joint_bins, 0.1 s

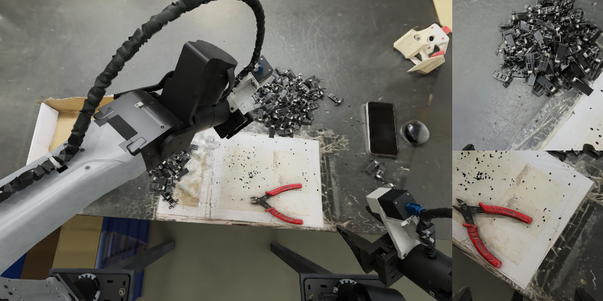R joints -8 36 44 -65 -23 -31, 171 -265 169, 54 33 -78, 51 -86 0, 70. L joints -41 111 94 -27 0 18, 411 -43 180, 55 -47 -69, -78 -59 -22, 70. Camera 178 -22 571, 30 1 -95, 2 -100 0

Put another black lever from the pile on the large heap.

128 128 128 128 128 128 191 128 129 129 127 128 128 191
